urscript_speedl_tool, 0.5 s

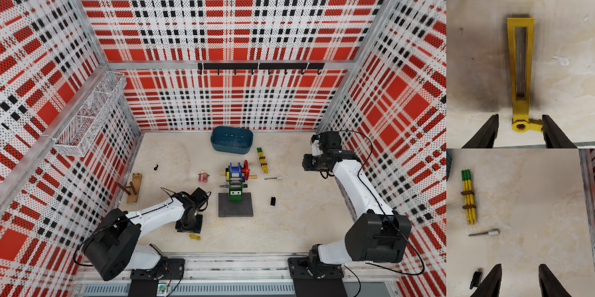R 375 700 492, 1 85 52, 100 2 -5, 39. L -135 871 269, 0 100 -2, 100 0 -8, 47. Camera 895, 0 77 64, 100 0 0

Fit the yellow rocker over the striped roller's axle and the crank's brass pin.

speedl(in_tool([0.000, 0.000, 0.000, 0.00, 0.00, 0.00]), a=5) # right
rq_move(146) # right
speedl(in_tool([-0.001, 0.000, 0.006, 0.00, 0.00, 0.00]), a=5) # left
rq_move(120) # left
